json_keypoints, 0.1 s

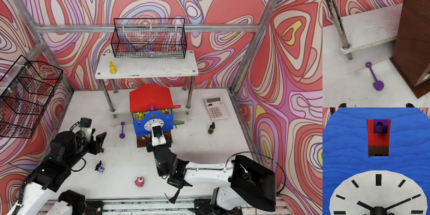R 271 -33 240, 98 21 -2, 21 -98 2, 15. L 255 211 235, 85 -29 -43, -33 -95 -1, 50. Camera -123 -58 873, 63 -1 -78, -2 -100 -1
{"right": {"points": [154.2, -58.7, 242.1, 267.8, -16.2, 239.4, 275.2, -50.3, 239.9]}, "left": {"points": [152.6, 246.1, 286.5, 243.8, 178.4, 234.3, 266.5, 244.3, 235.1]}}

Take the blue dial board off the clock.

{"right": {"points": [147.0, -80.9, 262.0, 259.9, -40.2, 252.6, 265.0, -59.5, 251.8]}, "left": {"points": [144.6, 207.2, 274.6, 249.0, 151.0, 234.9, 262.5, 220.0, 235.0]}}
